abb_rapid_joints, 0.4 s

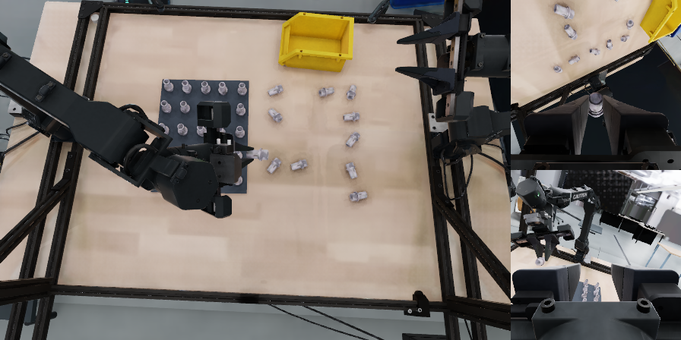R joints 0 27 43 -20 1 160, 6 -213 358, 2 100 -8, 94 1 35, 35. L joints -28 100 84 -34 -41 -2, -109 15 214, 36 -72 -59, 87 4 49, 14. Camera -296 -3 768, 28 0 -96, 4 -100 1
T_ROB_R: MoveAbsJ [-0.1,27.0,43.2,-19.8,0.6,159.6], vmax, fine, tool0;
T_ROB_R: g_MoveTo 34.6;
T_ROB_L: MoveAbsJ [-27.9,100.5,83.5,-34.4,-41.4,-2.2], vmax, fine, tool0;
T_ROB_L: g_MoveTo 14.5;

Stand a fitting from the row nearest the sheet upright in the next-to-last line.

T_ROB_R: MoveAbsJ [-0.2,28.0,43.2,-19.8,0.2,159.7], vmax, fine, tool0;
T_ROB_R: g_MoveTo 35.2;
T_ROB_L: MoveAbsJ [-29.0,105.4,83.6,-40.6,-46.3,3.4], vmax, fine, tool0;
T_ROB_L: g_MoveTo 0.0;
